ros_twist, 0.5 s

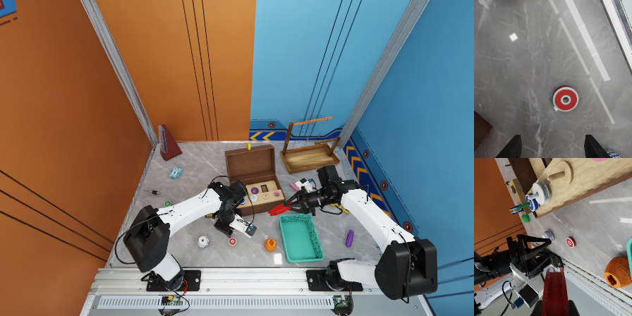R 225 -134 177, 5 83 -56, -29 -52 -80, 19. L 165 83 87, -16 -17 -97, -86 50 5, 52. Camera -127 59 879, 65 1 -76, 0 -100 -1

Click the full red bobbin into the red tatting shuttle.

right_twist: {linear: {x: 0.000, y: 0.000, z: 0.000}, angular: {x: 0.00, y: 0.00, z: 0.00}}
right_gripper: {position: 0.000}
left_twist: {linear: {x: -0.020, y: 0.011, z: -0.075}, angular: {x: -0.05, y: 0.01, z: -0.18}}
left_gripper: {position: 0.052}
